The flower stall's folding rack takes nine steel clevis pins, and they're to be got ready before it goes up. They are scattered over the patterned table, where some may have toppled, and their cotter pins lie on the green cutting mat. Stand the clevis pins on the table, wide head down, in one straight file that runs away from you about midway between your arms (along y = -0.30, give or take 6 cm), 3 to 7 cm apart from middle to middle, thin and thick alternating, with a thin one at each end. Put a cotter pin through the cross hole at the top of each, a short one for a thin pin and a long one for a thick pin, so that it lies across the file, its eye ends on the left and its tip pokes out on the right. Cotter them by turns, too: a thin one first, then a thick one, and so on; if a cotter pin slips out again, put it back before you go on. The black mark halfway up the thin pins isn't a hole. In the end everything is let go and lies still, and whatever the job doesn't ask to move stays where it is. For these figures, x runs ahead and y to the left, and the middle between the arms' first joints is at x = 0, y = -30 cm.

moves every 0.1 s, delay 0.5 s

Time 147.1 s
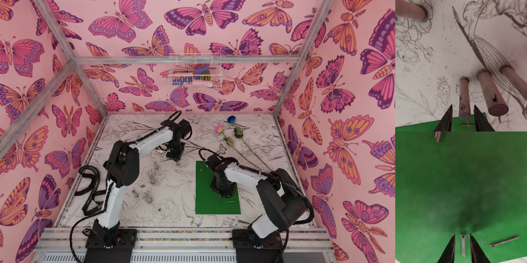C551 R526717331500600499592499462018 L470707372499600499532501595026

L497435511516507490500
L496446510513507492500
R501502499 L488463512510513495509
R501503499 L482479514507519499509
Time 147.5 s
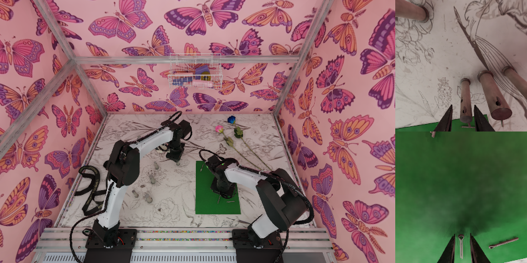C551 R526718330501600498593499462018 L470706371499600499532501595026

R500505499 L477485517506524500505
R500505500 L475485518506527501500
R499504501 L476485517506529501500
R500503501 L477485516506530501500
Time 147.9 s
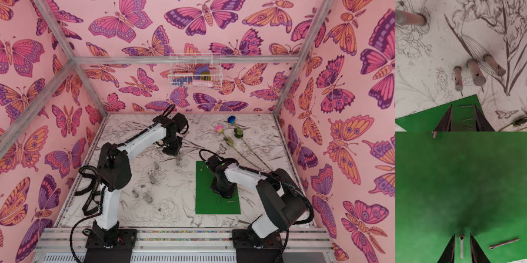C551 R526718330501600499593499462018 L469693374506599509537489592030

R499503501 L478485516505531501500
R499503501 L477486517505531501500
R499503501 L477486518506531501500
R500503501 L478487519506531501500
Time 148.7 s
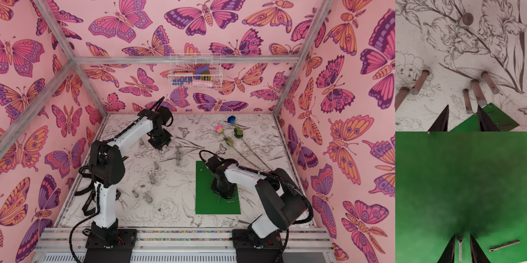C551 R526719330501600498593499462018 L452693383506599509576490564034

R499502501 L477492520505531502500
R499502501 L477492520505531502500
R499503501 L478491520505531502500
R500502501 L478492520505531502500
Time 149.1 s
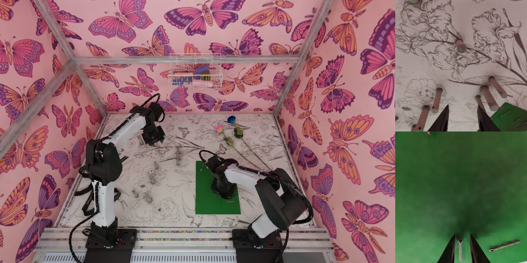C551 R526719330501600498593499462018 L444692388506599509591490541034

R500502501 L478492520505531502500
R499502501 L477492520505531502500
R499503501 L477492520505531502500
R499502501 L477492519505531502500
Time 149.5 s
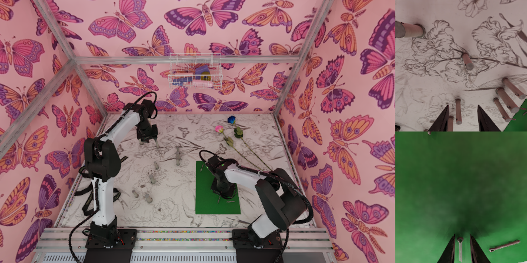C551 R526719330501600498593499462018 L436692393506599508599492515034

R499502501 L477492519505531502500
R499502501 L477492518505531502500
R499502501 L477493518505531502500
R499502501 L478495517506530502500
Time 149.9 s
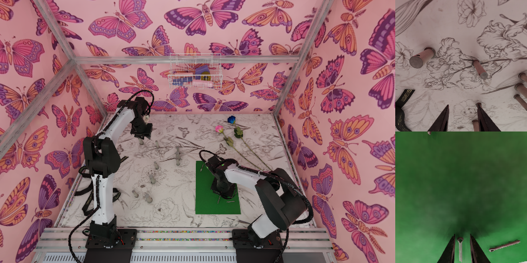C551 R526719330501600498593499462018 L428693398506600508599495487034

R499502501 L486495513506523501500
R500502501 L492500510504517500500
R500502501 L498503510504512500500
R499503501 L499506510504509499500
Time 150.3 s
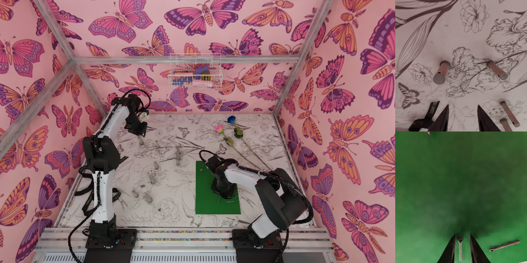C551 R526719330501600498593499462018 L419693403506600508592497461034

R499503501 L499506510504506499500
R499502501 L499506511504505499500
R499502501 L498504512505504499500
R499502501 L498505511505504499500
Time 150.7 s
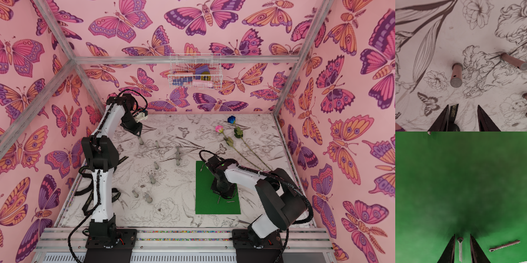C551 R526719330501600498593499462018 L415695404506600507583499445034

R500502501 L498506511504503499500
R500503501 L498504511504503499500
R499503501 L499500512505502499500
R499502501 L499497511505501498500
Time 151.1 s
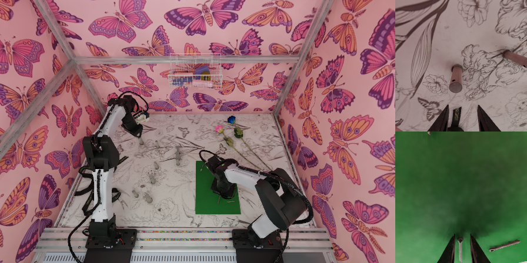C551 R526719330501600498593499462018 L414697404506600506580499440034

R499502501 L500495511505501498500
R499502501 L500495510505500498500
R499503501 L500495510505500499500
R499502501 L501494510505500499500
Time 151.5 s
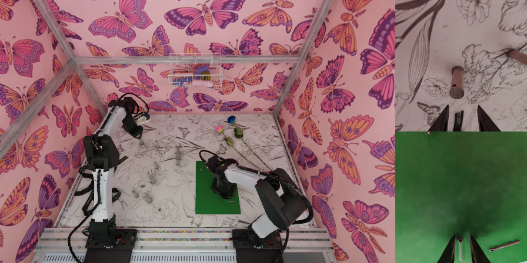C551 R526719330501600498593499462018 L414701404506600505579498438034

R499502501 L501494509505500499500
R499502501 L500495507504500499500
R500502501 L500495505503500499500
R500503501 L500495503
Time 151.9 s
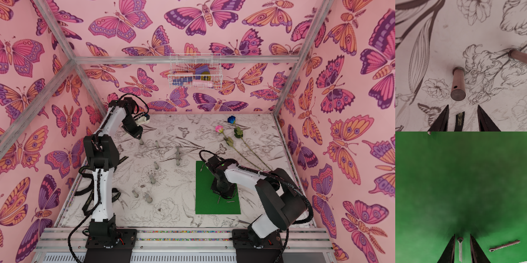C551 R526719330501600498593499462018 L414701405506600505579499438034

R499503501 L500496501
R499502501 L501496501
R499503501 L501498499
R500503501 L500498499
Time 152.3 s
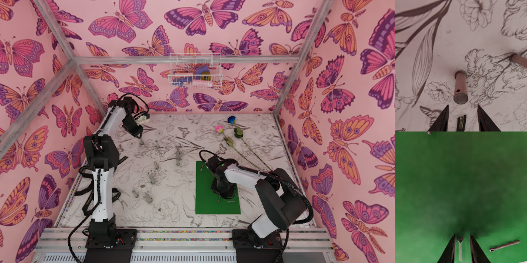C551 R526719330501600498593499462018 L414701407507599508579500438034

R499502501 L500498499
R499502501 L500498499
R499502501 L500498499
R499503501 L500498499
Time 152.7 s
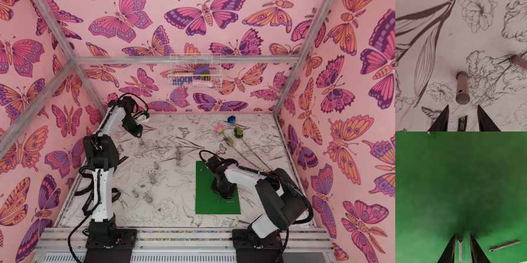C551 R526719330501600498593499462018 L414700407507599509579500438034

R499502501 L500498499
R499502501 L500498499
R500502501
R500502501
R499503501 L500506500
R499504501 L501515501
R499504501 L501520501
R499504501 L501519503
R499504501 L501509506503500500500
R499504501 L501503506503500500500
R500504501 L501500504
R499504501 L501500502
R499504501
R499504501
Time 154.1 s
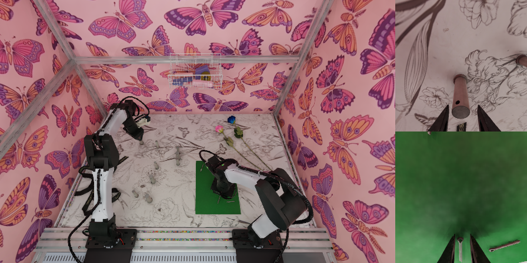C551 R526719330501600498593499462018 L414707406507600507579499438034

R500504501
R500504501
R499504501501500501482 L500498500501500500466
R499504501501500501482 L500498500501500500466
